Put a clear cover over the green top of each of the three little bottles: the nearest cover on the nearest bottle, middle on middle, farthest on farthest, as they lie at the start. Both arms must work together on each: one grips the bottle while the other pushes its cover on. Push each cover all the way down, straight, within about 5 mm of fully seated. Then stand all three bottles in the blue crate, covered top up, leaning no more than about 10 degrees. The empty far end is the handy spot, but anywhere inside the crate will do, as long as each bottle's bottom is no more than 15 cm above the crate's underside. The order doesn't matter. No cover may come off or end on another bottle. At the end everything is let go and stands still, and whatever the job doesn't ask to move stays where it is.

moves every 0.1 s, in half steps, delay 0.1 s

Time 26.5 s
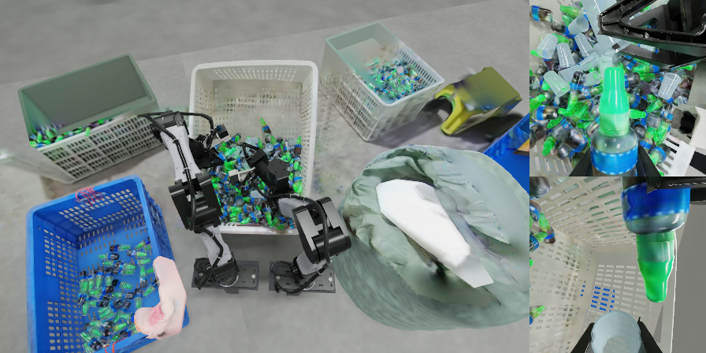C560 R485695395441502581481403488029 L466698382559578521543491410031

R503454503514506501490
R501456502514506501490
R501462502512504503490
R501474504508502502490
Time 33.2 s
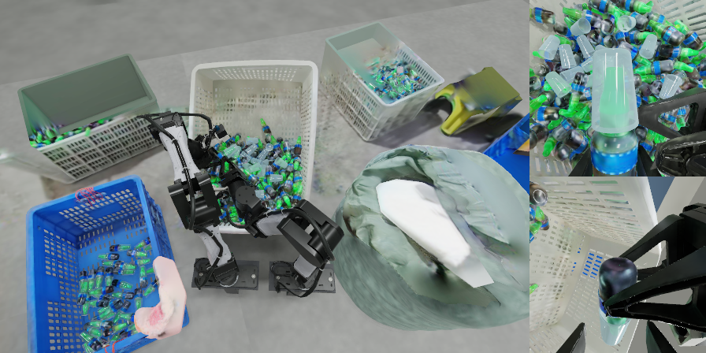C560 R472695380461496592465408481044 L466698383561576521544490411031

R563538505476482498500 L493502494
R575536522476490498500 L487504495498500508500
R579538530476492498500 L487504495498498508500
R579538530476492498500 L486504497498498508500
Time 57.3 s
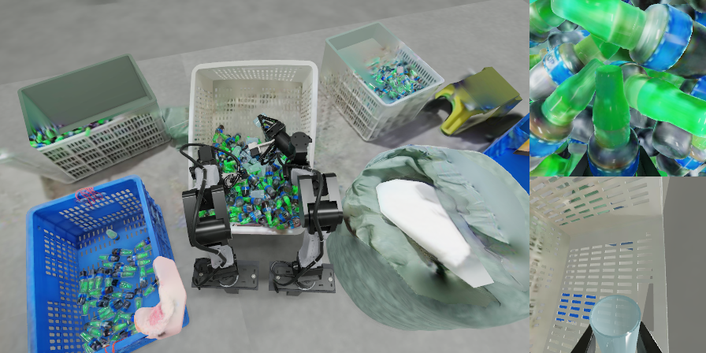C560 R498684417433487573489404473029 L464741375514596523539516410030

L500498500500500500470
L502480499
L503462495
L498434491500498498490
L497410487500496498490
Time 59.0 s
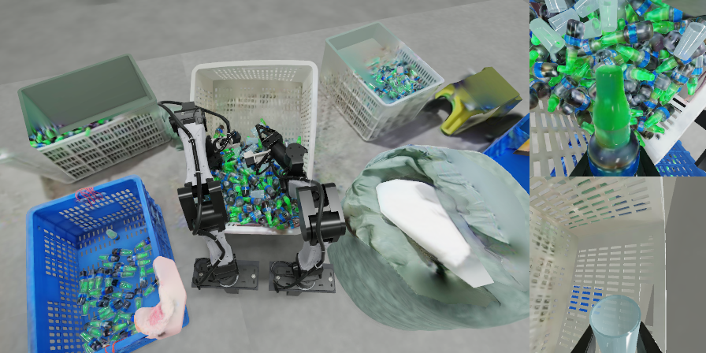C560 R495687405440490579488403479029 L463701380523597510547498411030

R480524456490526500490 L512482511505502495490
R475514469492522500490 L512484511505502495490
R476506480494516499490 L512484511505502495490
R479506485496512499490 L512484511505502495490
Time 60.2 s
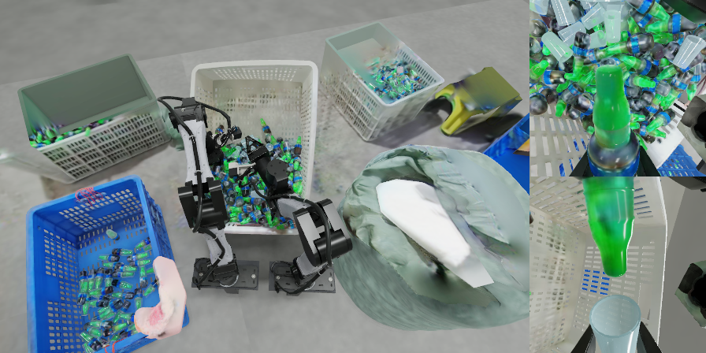C560 R489688397451494587485402485029 L464698382526596512546499411030

R496506499
R498504500
R500504500
hold
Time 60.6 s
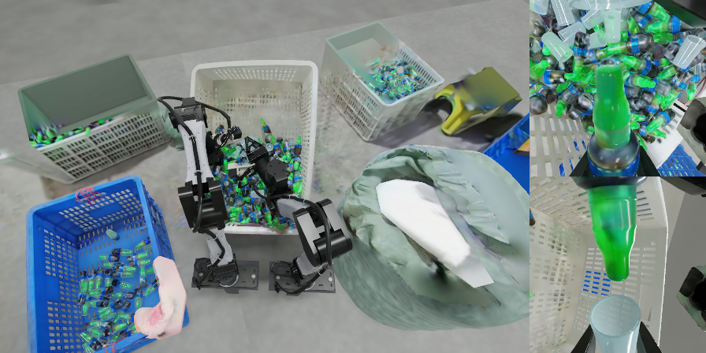C560 R488689397451494587485402485029 L464698382526596512546499411030

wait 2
R492502498500496500490
R483502494
R475504492499492498490
R473504491499492498490
R483502496
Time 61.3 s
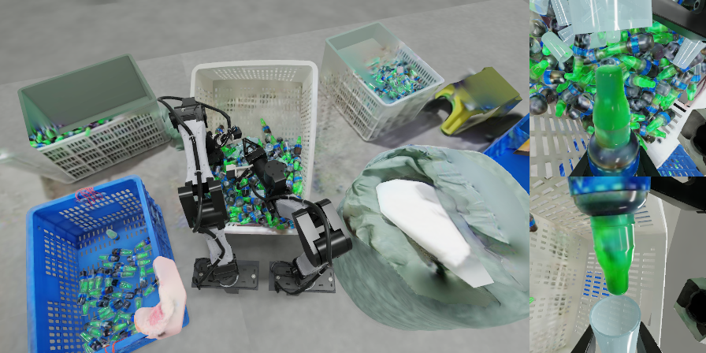C560 R486689396449495586485402486029 L464698382526596512546499411030

R490498500
R496498501
R495498503
R495498503
R495498503
R495498503
R497498503
R497498503
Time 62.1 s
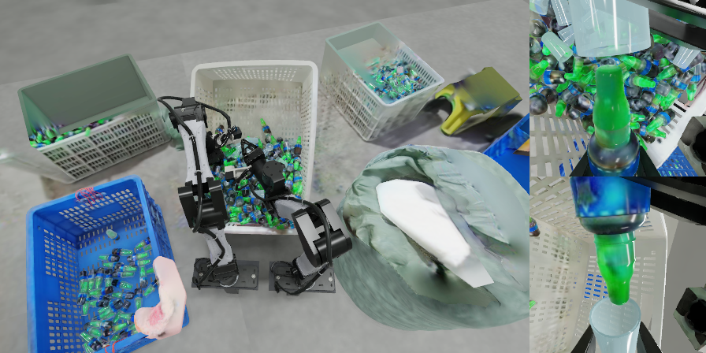C560 R484690395448496585485402486029 L464698382526596512546499411030

R497496503
R498496501
R498494501
R498494501
R492496498
R485498492
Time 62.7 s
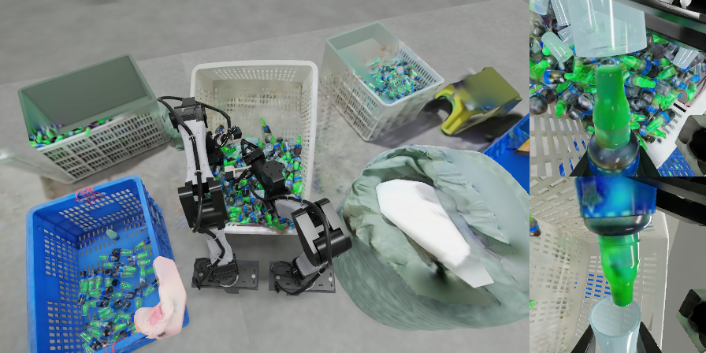C560 R484690395448496585484402486029 L464698382526596512546499411030

R478504488
R477506486
R479508487
R481510487501508502490
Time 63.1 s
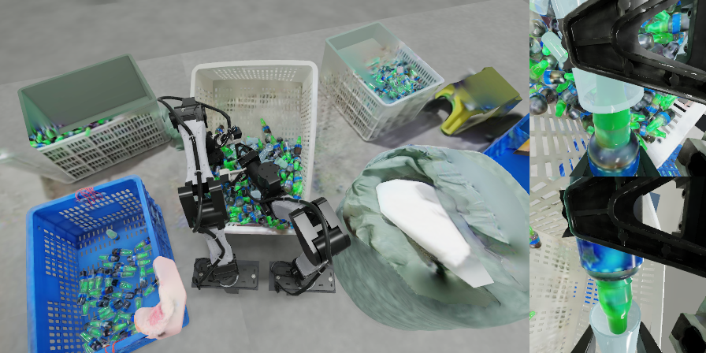C560 R478691392445496583485402485029 L464698382526596512546499411030

R484512488500510502490
R486518488498510500490
R496512491500508500490
R501510494
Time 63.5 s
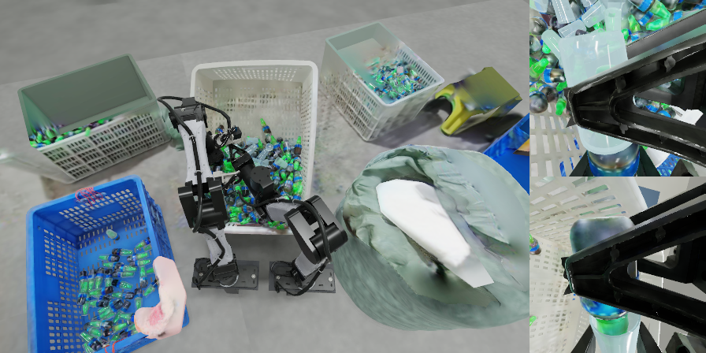C560 R475692391447495585485402485029 L464698382524596512546499411030

R503508495
R503510495
R503508495
R504510493
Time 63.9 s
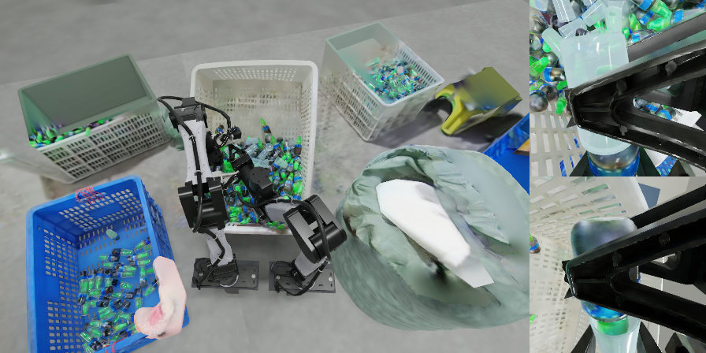C560 R475691391448495585485402485029 L464698382524596512546499411030

R503510495
R503510495
R505510497
R504506499
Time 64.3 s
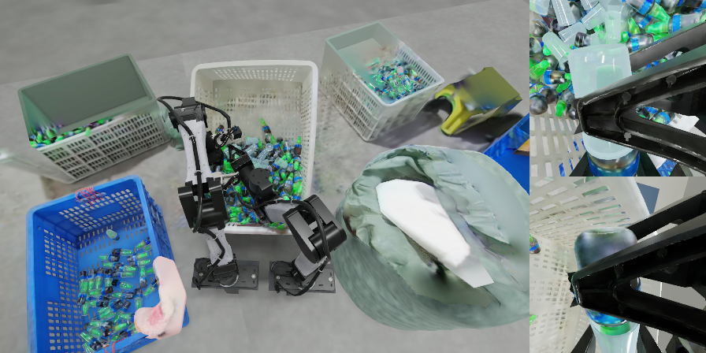C560 R474692390448494585485402484029 L464698382526596512546499411030

hold
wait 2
R493504494500502500509 L498502500500500502509
R486506490
R482508489
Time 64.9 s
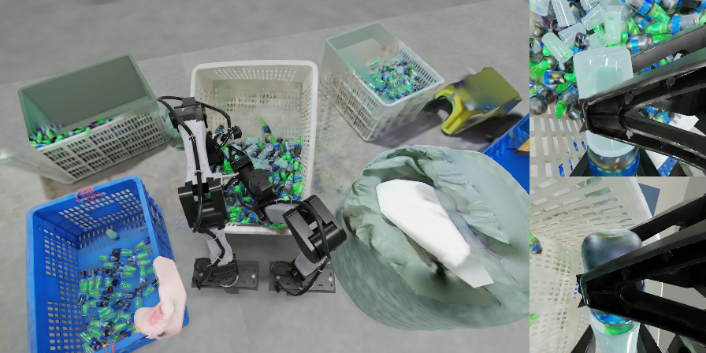C560 R474692390448494586485402485029 L465698382526596512546499411030

R480510491
R483510492
R485508492
R485508492499494498516
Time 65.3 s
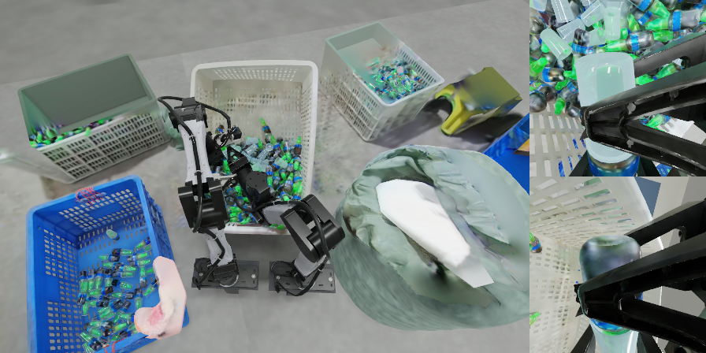C560 R473693389451494587485402485029 L464698381525596511546499411031

R485508494499494498516
R489508495499494498509
R492506498
R494504499
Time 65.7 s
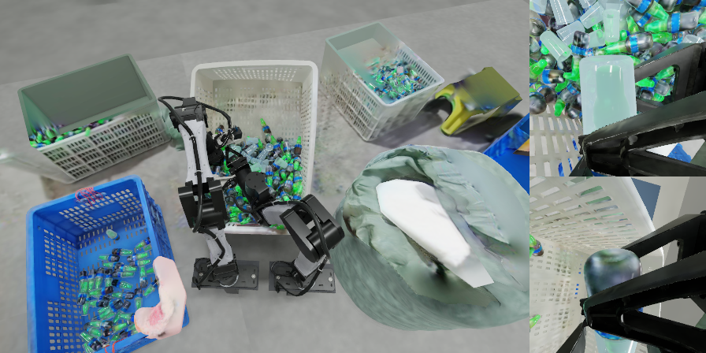C560 R472693388449494586485402485044 L465698381525596511546498411031

R496502499
R511504474499498496500
R527506449499496494500
R525496455
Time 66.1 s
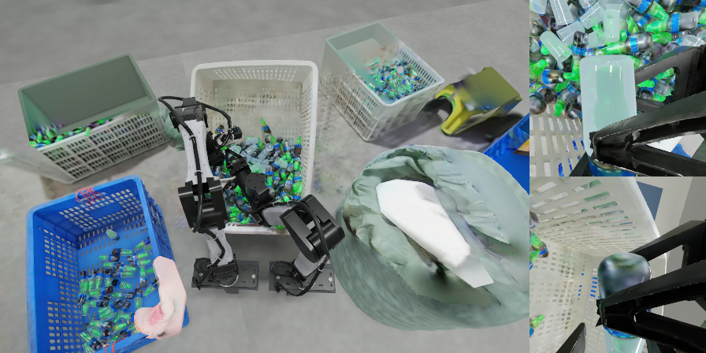C560 R473695386448497586483402486044 L465698381525596511546498411031

R538508470496498491500
R547530483489498485500
R556542497486496480500
R555542518484496482500
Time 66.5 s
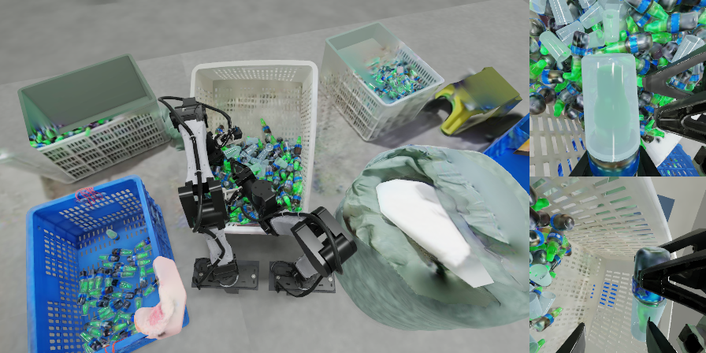C560 R478702380446508584475403493044 L465698381525596511546498411031

R542534521487496485500
R508508533496496493500
R482488547
R466474564507498504500
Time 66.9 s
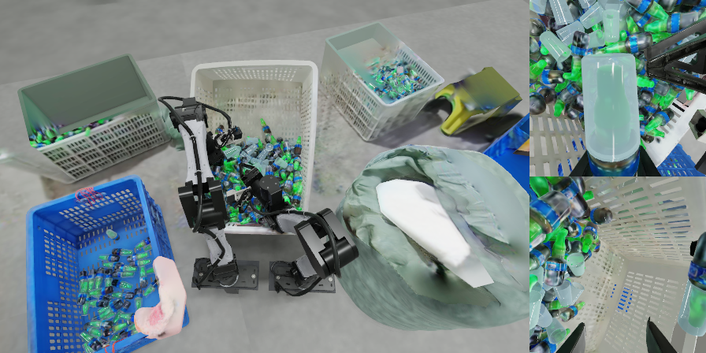C560 R482711384445521581466406502044 L465698381525596511546498411031

R464458570511502507500
R475446552516502510500
R486438534520504511500
R495436519519504513500
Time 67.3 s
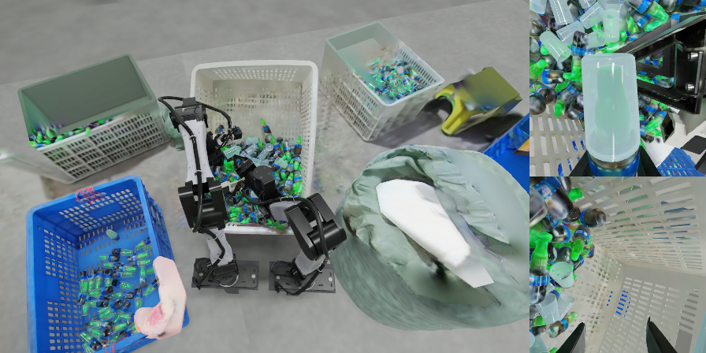C560 R478709391445518581467406499044 L465698381525596511546498411031

R496434516521504513500
R492432515521504513500
R489438512519504513500
R491448512514504512500
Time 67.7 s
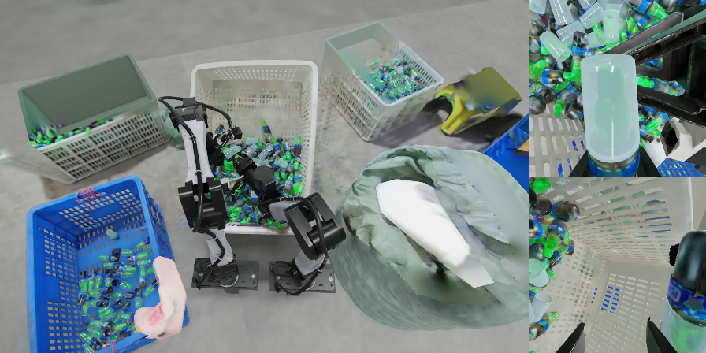C560 R477702391443508582472404490044 L465698382525596512546498411031

R491450512514506512500
R489446510514504512500
R485442509516504512500
R486440507516502512500
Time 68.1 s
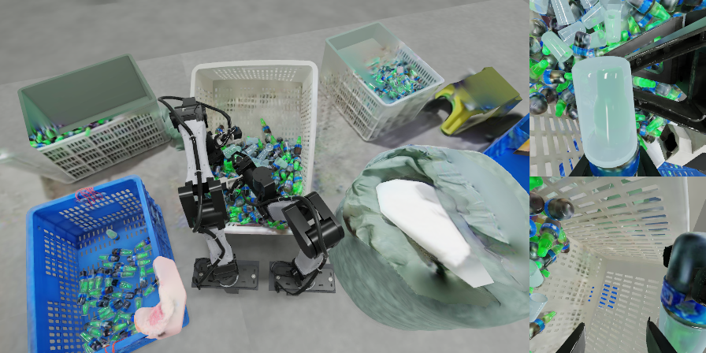C560 R477702392445506583473404489044 L464698382525596512546499411031

R482438506516500512500
R479436503517500514500
R479436503517498514500
R482444506514498512500
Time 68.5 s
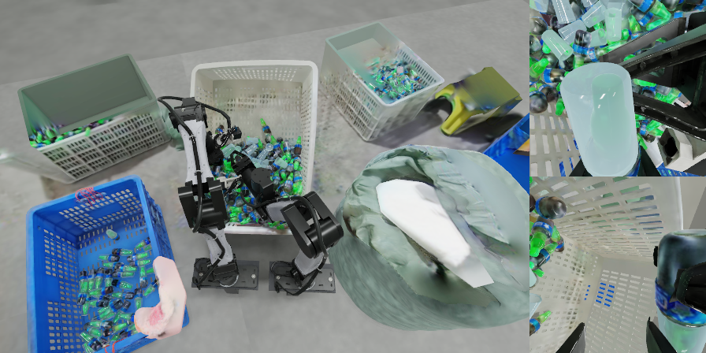C560 R476700391446503584474404487044 L464698382525596512546499411030

R486452507510500509500
R486452507510500509500
R486452507510498509500
R486452507510498509500
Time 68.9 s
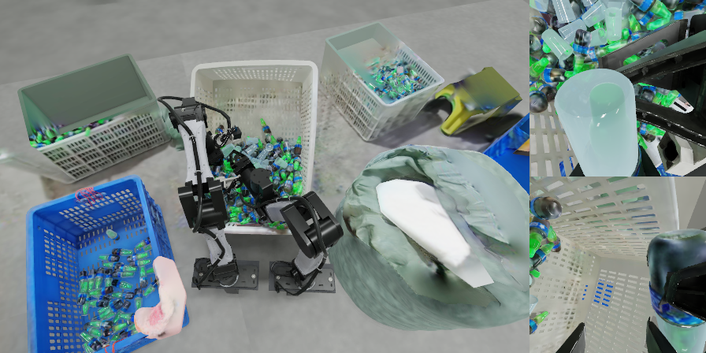C560 R475700391446502584475404486044 L464698382525596512547499412030

R488454507510498509500
R489458503508498508500
R493466502506498508500 L505502497
R498476501505500505500 L505502495
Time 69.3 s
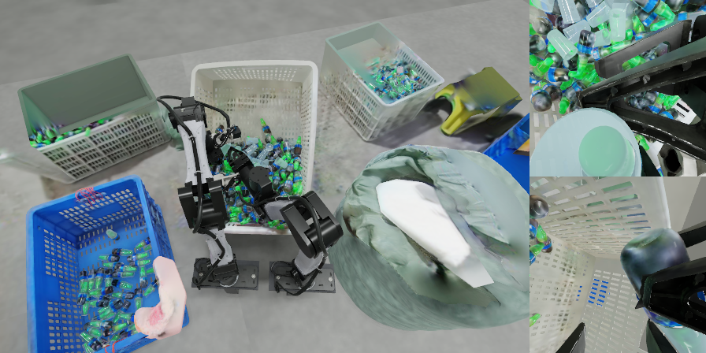C560 R474697392446499584476404484044 L463698382524596514547501412030

R500482500 L505502495
R500484500 L505502497
R500486498 L505502497
R500488498 L505502497
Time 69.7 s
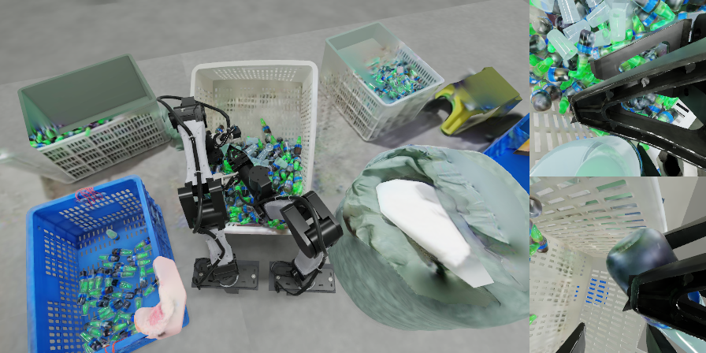C560 R473695392446498584477404483044 L463698382524596514548501412030

R500492498 L505502497
R500492498 L504502499
R500496498
hold
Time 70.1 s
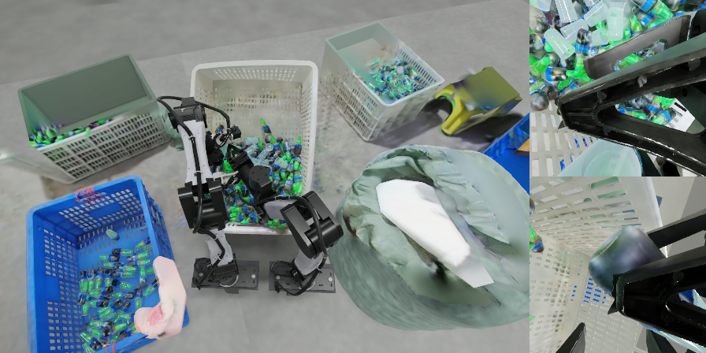C560 R473694393446496584478404482044 L464698382525596513547499412030

R500508498 L501502504
R502516499 L501502504
R504518499 L499502504
R504520501 L499502504
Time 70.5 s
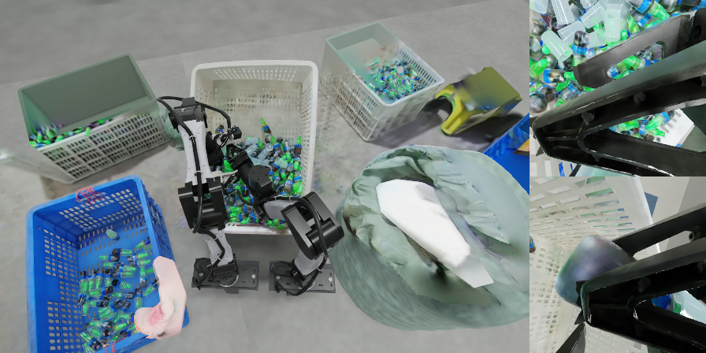C560 R473692392445494584480404480044 L464698381525596512546499411030

R522516493 L497502503
R543512486499500498500 L499502504
R579512490 L497502503
R601524498 L493502502
R582538503491500496500 L489502502
R542546498489498495500 L488502499
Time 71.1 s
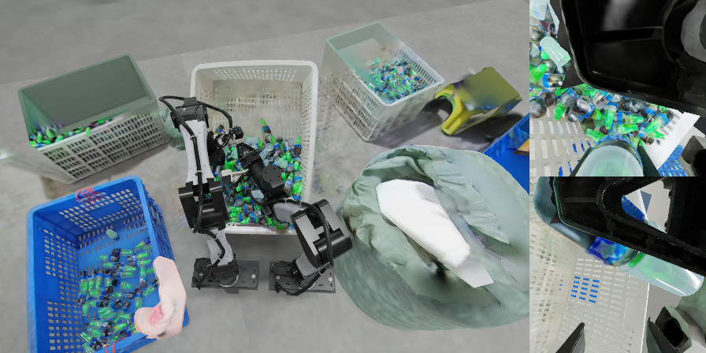C560 R486687392446490584481405476044 L466698382526596512545499411030

R516544494489498495500 L490502500
R514546495489500495500 L492502500
R517544498489504495500 L492502500
R519544498489504495500 L494502501
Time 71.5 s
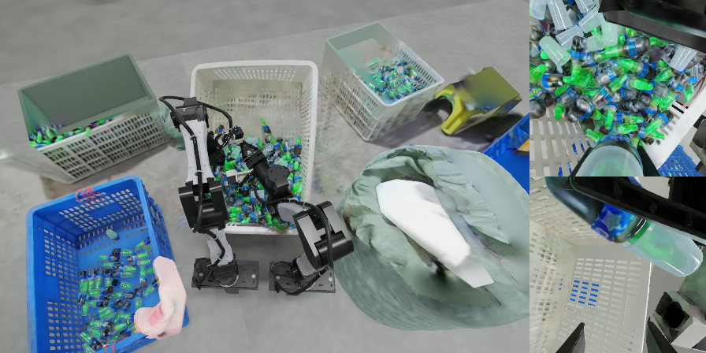C560 R485688391443490582482405476044 L466698382527596512545498411030

R516534502491504496500 L494502501
R512524503492504498500 L494500499
R507516504494502499500 L496500499
R505514503
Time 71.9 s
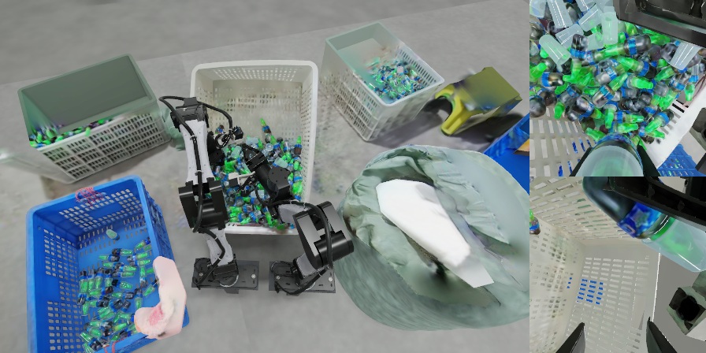C560 R486691391444493583480404479044 L465698381526596511545499411030

R503508503
R500506500
R500506500
hold
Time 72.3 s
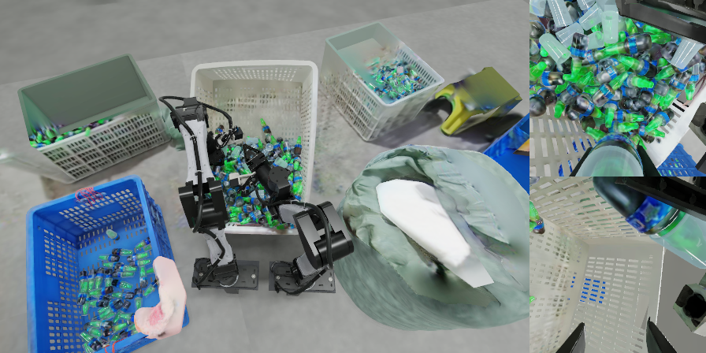C560 R487692391444495583480404480044 L465698381525596511545499411030

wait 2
R504506507494504501500 L482500487502492499490
R507510512485506503500 L467500473507484498490
R516506520476512506500 L441496457512474495490
R524488528474518512500 L427480445516466494490
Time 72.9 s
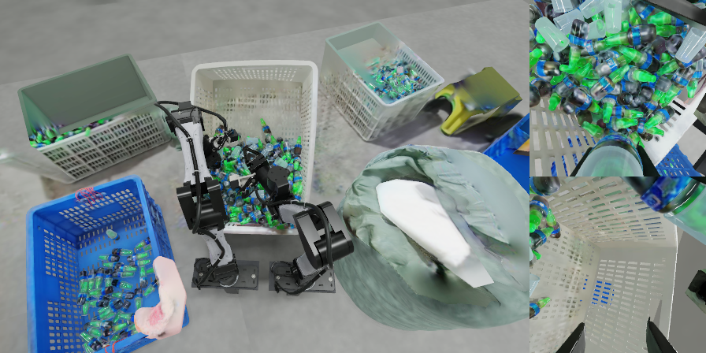C560 R487701391445508583477403494044 L459702378525596512553497415030

R529462534477524517500 L407474451518462492490
R531450534479526520500 L398480461517464490490
R533452527477528519500 L390494477515468489490
R534454523475530519500 L387502491513474489490
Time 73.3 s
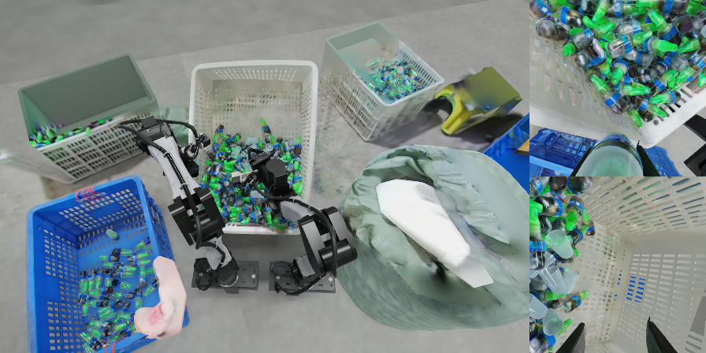C560 R491704394453524585480403516044 L441700370523595523572499431030

R535454519475530517500 L385516509511480488490
R537454517477532517500 L380524520511484488490
R537460515477532517500 L383530523511486488490
R537466515476532515500 L383534523513488491490
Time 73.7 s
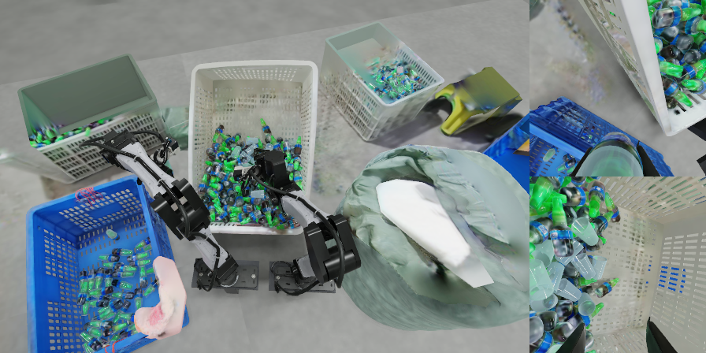C560 R497707394464543583487410541044 L420705369525593528583494445030

R537472515476530515500 L388542522513490491490
R537476517476530513500 L388546522513492491490
R536484519474528512500 L390554519514492493490
R536496521470528511500 L394558513514494493490
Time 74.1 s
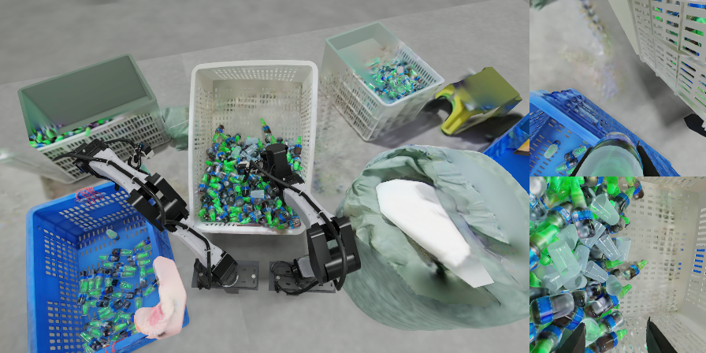C560 R504710393475560576497421562044 L399716370527591532588490454030

R536500521470528511500 L398564506516494494490
R535500519472528514500 L400568504518492494490
R533492518474528514500 L410578499518492494490
R531490518473526516500 L416584498517490496490
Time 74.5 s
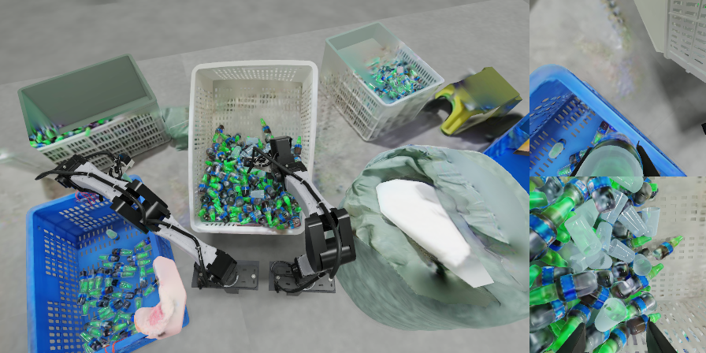C560 R511715392484576563510438578044 L380730369528588538591488461030

R524486518475524517500 L427592496517488498490
R518484519479524518500 L431598497516486500490
R511490521484520517500 L447604497515482499490
R508498527486518515500 L457614500513480497490
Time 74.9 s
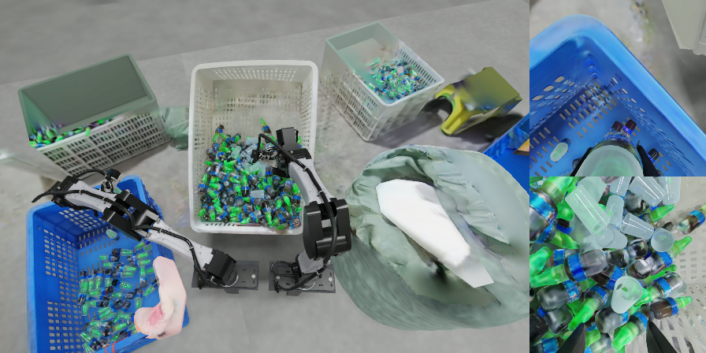C560 R518717392489586549525455586044 L367748366524586545595490469030

R506500526488514514500 L482622500510478494490
R503500523493512511500 L496636499508476492490
R497490522500506508500 L510642500508476492490
R493482519502502507500 L516642504508474492490
